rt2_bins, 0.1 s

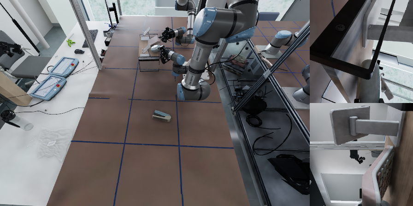R 371 -249 204, 83 56 0, 0 0 -100, 23. L 369 -84 189, 60 -77 -20, 34 2 94, 31. Camera 371 1116 1007, 2 -56 -83, -100 -4 0

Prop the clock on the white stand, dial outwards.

0 127 129 138 128 128 128 255 126 129 138 128 128 128 254
